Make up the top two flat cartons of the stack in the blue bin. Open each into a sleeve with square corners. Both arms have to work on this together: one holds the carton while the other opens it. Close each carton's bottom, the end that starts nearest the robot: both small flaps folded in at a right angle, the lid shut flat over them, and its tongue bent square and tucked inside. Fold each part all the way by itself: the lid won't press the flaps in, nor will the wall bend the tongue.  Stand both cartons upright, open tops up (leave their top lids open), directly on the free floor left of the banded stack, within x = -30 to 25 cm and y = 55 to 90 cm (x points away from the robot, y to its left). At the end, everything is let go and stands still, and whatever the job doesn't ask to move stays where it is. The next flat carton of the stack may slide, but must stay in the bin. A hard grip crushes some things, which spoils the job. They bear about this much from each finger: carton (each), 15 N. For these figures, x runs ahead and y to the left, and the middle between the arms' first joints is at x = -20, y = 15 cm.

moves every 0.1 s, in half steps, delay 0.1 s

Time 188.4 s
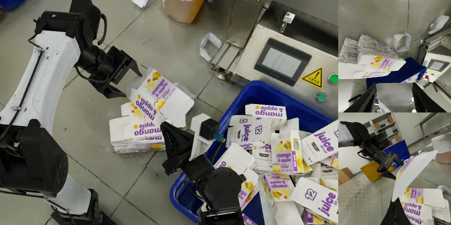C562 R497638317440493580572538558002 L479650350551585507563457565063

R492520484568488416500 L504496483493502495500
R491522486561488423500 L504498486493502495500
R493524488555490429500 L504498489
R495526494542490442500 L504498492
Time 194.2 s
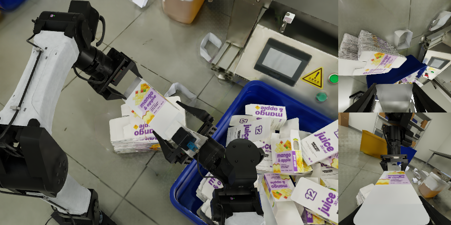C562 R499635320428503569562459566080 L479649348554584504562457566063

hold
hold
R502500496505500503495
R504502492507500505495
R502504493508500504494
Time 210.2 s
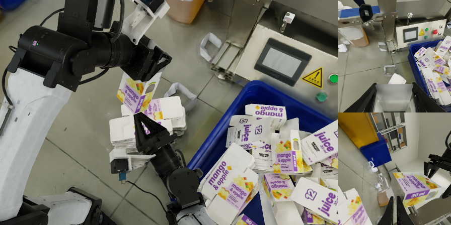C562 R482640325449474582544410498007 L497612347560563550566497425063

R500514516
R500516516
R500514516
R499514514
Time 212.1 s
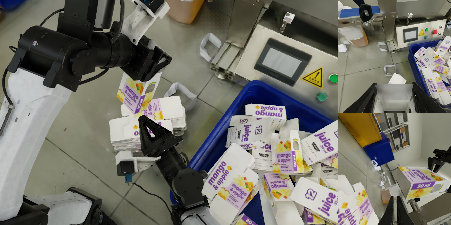C562 R484644324448478582543410503007 L497612347559563550566497425063

R500500500500500500500 L500500500500500500500
R500500500 L500500500
R474498522 L502494499
R490506500 L500494500
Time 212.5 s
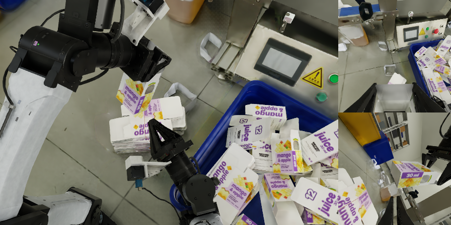C562 R489644322448478582543410503007 L496613347559564550567497425063

L502494499
L502494499
R505486493 L486500509504494499500
R510472490 L473504517506490498500
R525452477 L438516538513476497500
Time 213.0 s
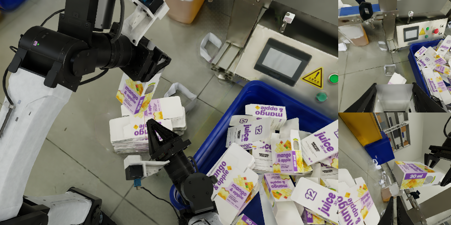C562 R489644322447479583542409504007 L496614347559564550567497426063

R540436464 L411524555519466495500
R563434445 L387528573528456493500
R579444435 L375524588535450492500
R592460424487502513500 L372522596539448494500
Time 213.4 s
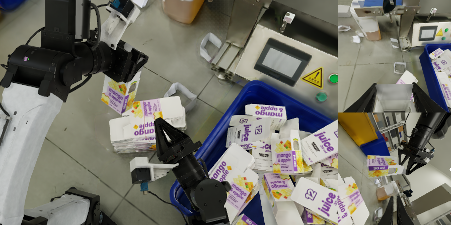C562 R496633316450476583543410500007 L480621354548561563580498440063

R595472417478502526500 L368516601542446494500
R599488416463504543500 L365512604543446493500
R601496419455508558500 L361508602546444493500
R601508424447510567500 L361506599547444495500
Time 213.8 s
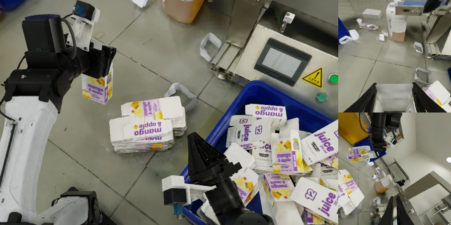C562 R514624303459475588555416502007 L459631367528552581594503466063

R600522430440510575500 L363508601546444496500
R600536436434510580500 L364512599543444496500
R597548438431510586500 L363512595543444496500
R590554439429510587500 L368516586541446497500
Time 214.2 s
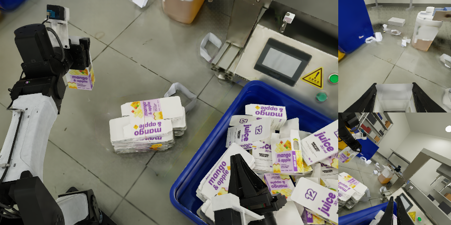C562 R533619291476481595580440508007 L439640381505540592600504493063

R584546441433508589500 L371520576541448497500
R580536437436508589500 L390534562538456499500
R575532433440506591500 L407544548536462499500
R561534436443502588500 L440556528530474501500
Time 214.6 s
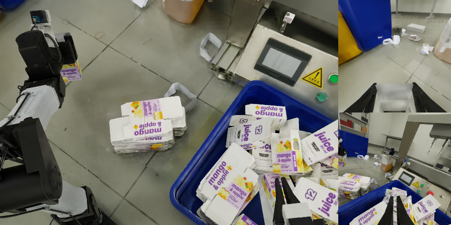C562 R552620280494500600597478506007 L421651393484530594599502516063

R546534439449500583500 L465560514527482501500
R520534455461494569500 L480542504523490502500
R501530463471492555500 L484524503520492502500
R481522477482488535500 L487502503520494502500
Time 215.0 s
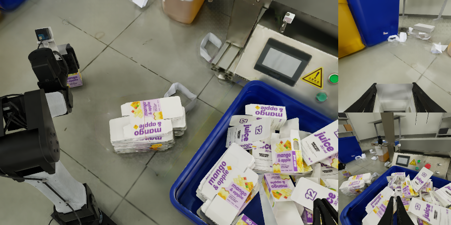C562 R566623272500522598599515497007 L417666395477527594597501523063

R474508485492488519500 L488498502517494502500
R475502489498490507500 L490500498511494501500
R479494494503490500500 L491500495508496501500
R485490494505492496500 L491500495506496501500
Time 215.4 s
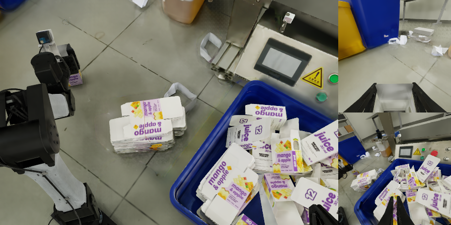C562 R565627271494529596596529497007 L416666396476521595597500524063

R486486496505492496500 L492502496506496501500
R489488496505494496500 L493506495
R490490498503496497500 L492506494
R496496498 L493506495
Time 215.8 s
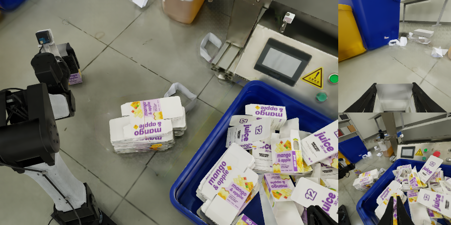C562 R564626270491528596596528500007 L416666396476519595597500524063

L493500498
L494498499
hold
hold
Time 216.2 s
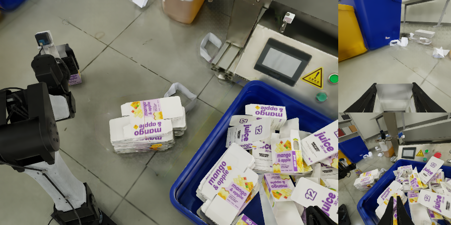C562 R563625270491527596596527502007 L415666396475518595597500526063

hold
L502504499
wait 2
L500502500499500498515
L500502500499500498515
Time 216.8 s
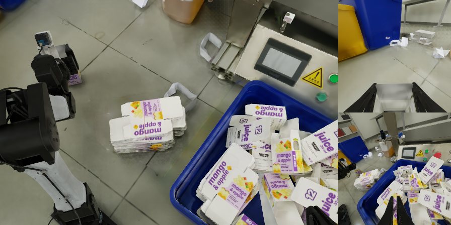C562 R563625270491527596596527502008 L415666395474518595597500526066

L500502500499500498509
hold
hold
hold
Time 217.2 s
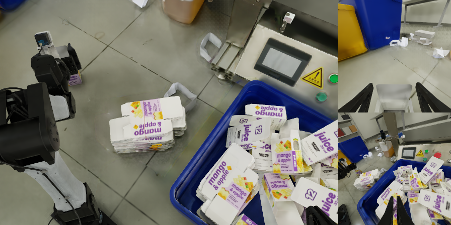C562 R563625270491527596596527502008 L415666395474518595597500526077

hold
hold
hold
hold
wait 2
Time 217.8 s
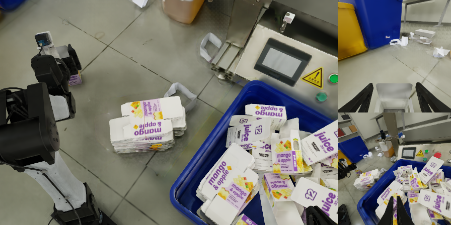C562 R563625270491527596596527502008 L415667395474519595597499526077

L501496502
L501496502
L501496502
L501496502
L501496502
L501496502
L501496502
L504480483
L509466467
L522424438
L531390418
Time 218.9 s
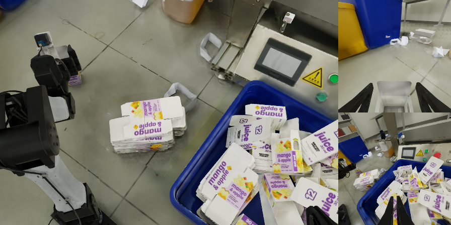C562 R563625270491527596596527501008 L416664393474520595597499526077

L540364420
L546364431
L576404435480506501500
L599432434470510501500
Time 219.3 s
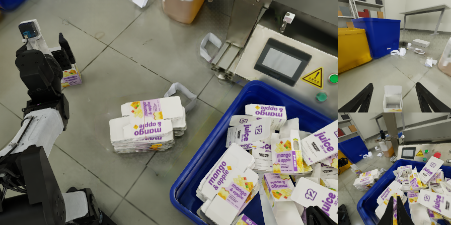C562 R563625270491527596596527501008 L422637381474511596597499526077

L623476419459516503500
L634510410452518508500
L635540406446520513500
L631552404446518516500
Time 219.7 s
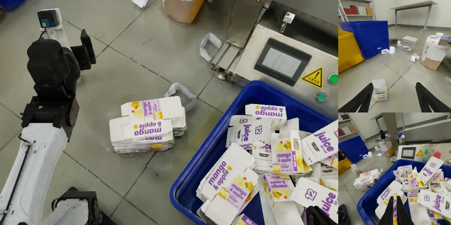C562 R563625270491527596596527501008 L441625372485518597599502515077

L626554404447518518500
L620552401451516520500
L616550402454514520500
L612550403457512520500
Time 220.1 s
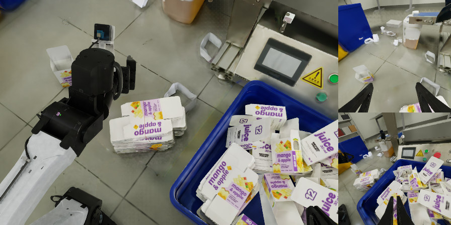C562 R563625270491527596596527501008 L472630355503542591599511492077

L608556408457510520500
L607556409458510522500
L606552412461510522500
L606548412463512521500
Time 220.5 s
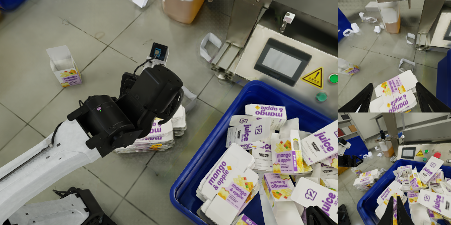C562 R563625270491527596596527501008 L496637341512561578595515473077

L603546415464512519500
L603544417466514518500
L603546420464514517500
L603550417463518515500
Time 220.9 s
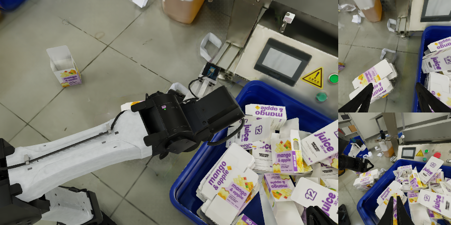C562 R563625270491527596596527501008 L518643328515574565590517460077

L600554420462518516500
L597556420461520519500
L589560426461518519500
L582566430463518521500
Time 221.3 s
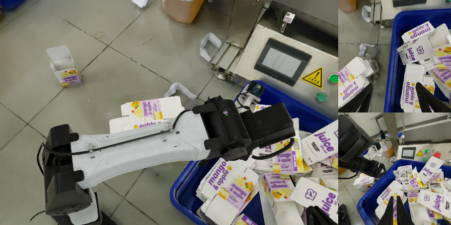C562 R563625270491527596596527501008 L538649318517585550584514448077

L552582447462514523500
L529594463464510525500
L503598479466506525500
L492592491471504524500
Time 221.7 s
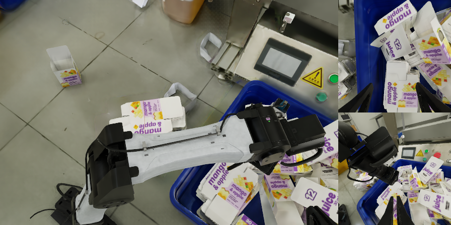C562 R563625270491527596596527501008 L550661311513593535580511441077

L486570499477502519500
L486556499483502517500
L488536495489504512500
L488526492492504509500
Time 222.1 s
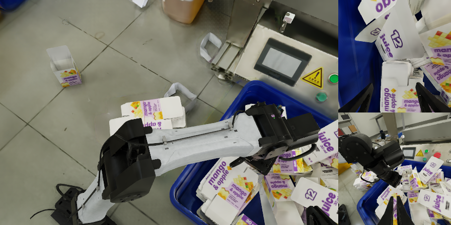C562 R563625270491527596596527501008 L550670312507596526580510441077

L488520492495504509500
L485520494495504509500
L484520493496504511500
L484520493496502511500
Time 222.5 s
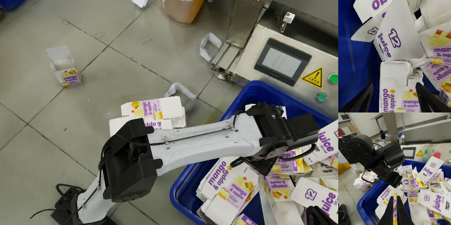C562 R563625270491527596596527501008 L550671311507597524579509440077

L486518496495502509500
L489514496496502508500
L487512497498502507500
L490506498
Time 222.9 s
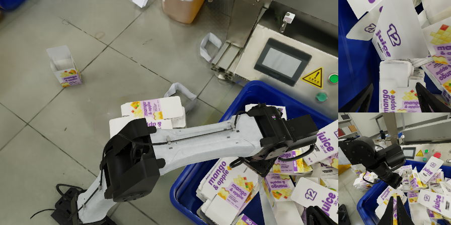C562 R563625270491527596596527501008 L549673311505597523578510439077

L494500499
L500496500
L501496502
L503496500
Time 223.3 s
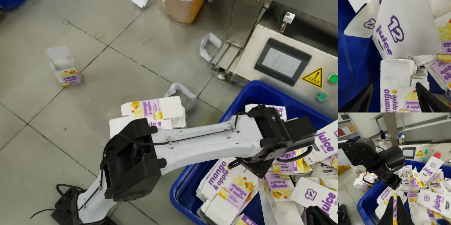C562 R563625270491527596596527501008 L548674311503597522578512438077

L503496500
L503494500
L503496500
L503496500
L503496500
L501496502
L510508512499498498500
L519520523497498497500
L524530529
L524540526496500495500
L520534515496502495500
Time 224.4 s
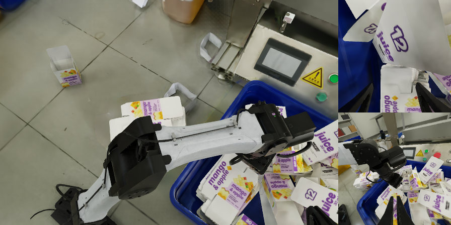C562 R563625270491527596596527501008 L549676314503598522579511440077

L518526506498502494500
L511520501
L504518499
L502516499
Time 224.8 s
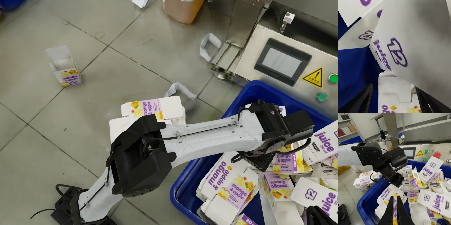C562 R563625270491527596596527501008 L551678315505597522579509439077

L502516499
L499516498
L499516498
L499514498
L500508500
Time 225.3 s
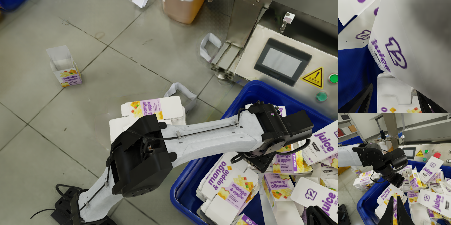C562 R563625270491527596596527501008 L551679315505598521579509439077

L501506502
hold
hold
hold
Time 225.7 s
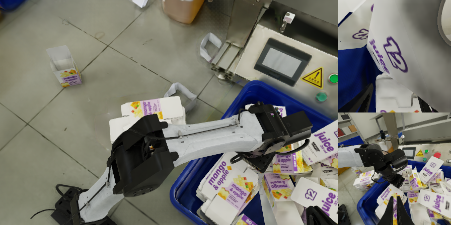C562 R563625270491527596596527501008 L552680315505598521579509439077

hold
hold
L500500500500500500495
L500502500500500500495
L500502500500500500495
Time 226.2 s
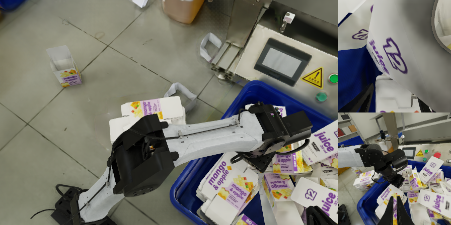C562 R563625270491527596596527501008 L552680315505598521579509439074

L500502500500500500495
L499502498500500500495
L499502498500500500495
L500502500500500500495
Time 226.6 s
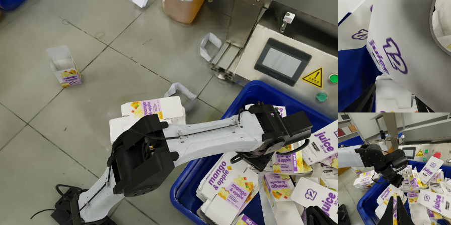C562 R563625270491527596596527501008 L552681315505598521579509439067

L500498500500500500495
hold
hold
hold
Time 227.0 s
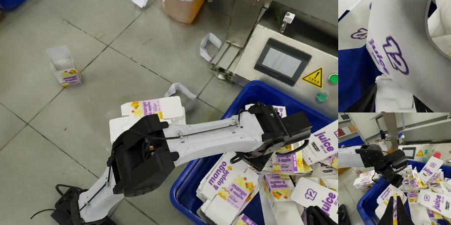C562 R563625270491527596596527501008 L552681315505598521579509439063

R500500500500500500536 L500482500
R500500500500500500536 L500466500
R500500500500500500520 L500430500
L500400500
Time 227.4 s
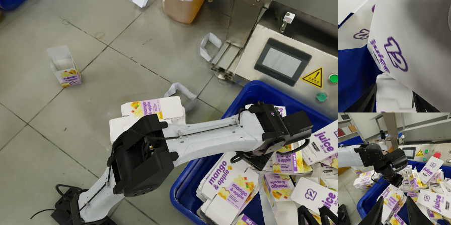C562 R563625270491527596596527501042 L551680315505598521579509439063

L487384500500496500500
L470384501497492503500
L426412514492474499500
L394436525489456493500
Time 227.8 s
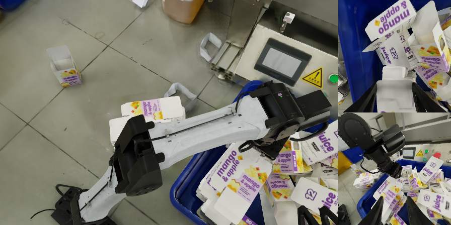C562 R563625270491527596596527501043 L554660317512597522580504440063

R485502507502496499500 L367458534487442487500
R472504513504492499500 L374444539493434472500
R440510528507484499500 L391442541498432463500
R415520539508478501500 L404452543500432459500
